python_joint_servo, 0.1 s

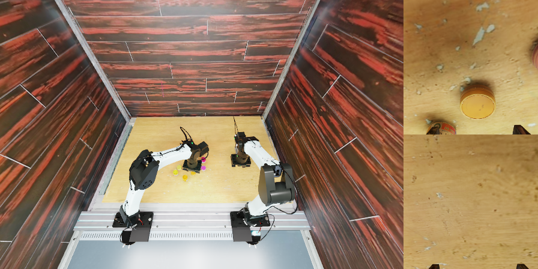R joints 6 91 64 -63 0 7, 269 -276 88, -1 -1 -100, 0 -100 1, 55. L joints -50 123 96 -66 0 -37, 259 2 45, -3 4 -100, -21 -98 -3, 55. Camera -112 -56 884, 62 0 -79, 0 -100 0
right.servo_j([0.105, 1.593, 1.115, -1.091, 0.001, 0.115])
right.gripper.move(0.055)
left.servo_j([-0.867, 2.151, 1.682, -1.145, -0.002, -0.650])
left.gripper.move(0.055)

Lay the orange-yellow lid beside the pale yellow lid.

right.gripper.move(0.056)
left.servo_j([-0.870, 2.118, 1.673, -1.135, 0.002, -0.653])
left.gripper.move(0.056)
